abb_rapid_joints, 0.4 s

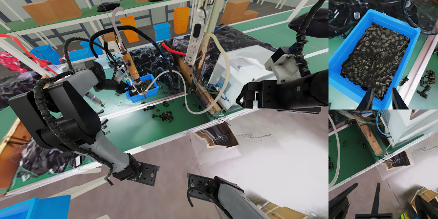R joints -12 76 98 -85 -5 -12, 270 -224 302, 46 -1 -89, 1 -100 2, 93. L joints 33 109 87 -42 36 52, 431 342 144, 63 -30 -72, -47 -88 -3, 28. Camera 56 1 550, 50 17 -85, 19 -98 -8
T_ROB_R: MoveAbsJ [-12.0,76.3,97.9,-84.5,-4.9,-11.7], vmax, fine, tool0;
T_ROB_R: g_MoveTo 93.2;
T_ROB_L: MoveAbsJ [32.6,108.6,87.1,-41.8,36.4,52.4], vmax, fine, tool0;
T_ROB_L: g_MoveTo 27.8;

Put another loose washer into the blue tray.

T_ROB_L: MoveAbsJ [36.2,73.7,44.2,-19.3,24.7,25.0], vmax, fine, tool0;
T_ROB_L: g_MoveTo 29.1;
